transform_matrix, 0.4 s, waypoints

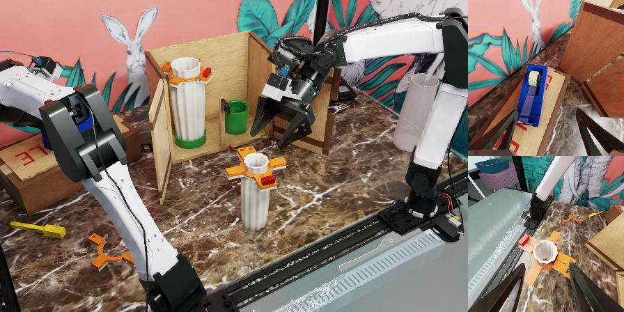R 181 4 210, -29 82 -49, 94 34 1, 67. L 504 344 198, 48 -66 -58, -78 -62 5, 92. Camera -474 480 797, 67 -40 -62, -51 -86 0
right matrix: -0.177 0.940 -0.291 0.181 0.459 0.340 0.821 0.004 0.871 0.012 -0.492 0.210; gripper: 0.067
left matrix: 0.393 -0.783 0.483 0.504 -0.430 -0.620 -0.656 0.344 0.813 0.050 -0.580 0.198; gripper: 0.092

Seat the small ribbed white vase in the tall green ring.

right matrix: -0.173 0.939 -0.296 0.181 0.460 0.343 0.819 0.003 0.871 0.006 -0.491 0.210; gripper: 0.068
left matrix: 0.380 -0.779 0.498 0.530 -0.454 -0.627 -0.634 0.357 0.806 0.015 -0.592 0.176
